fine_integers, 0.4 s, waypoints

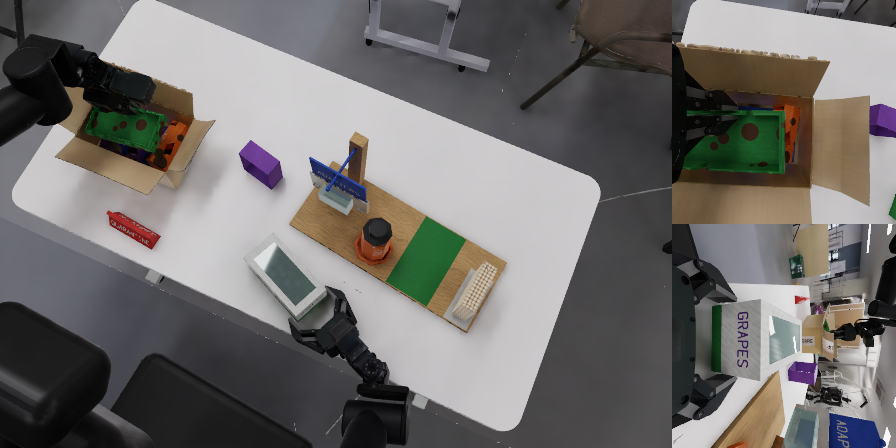R 381 -137 13, 31 91 -28, 95 -32 1, 92. L 544 380 125, 16 -11 -98, -97 -19 -14, 6. Camera 188 -314 1340, 27 15 -95, 49 -87 0
38094,-13728,1298,-16772,-12188,-12687,9207,54437,38033,12499,-23942,19890,-3087,605

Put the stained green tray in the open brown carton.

38102,-13739,1309,-16767,-12187,-12696,9189,54365,38022,10767,-23938,19924,-3047,0
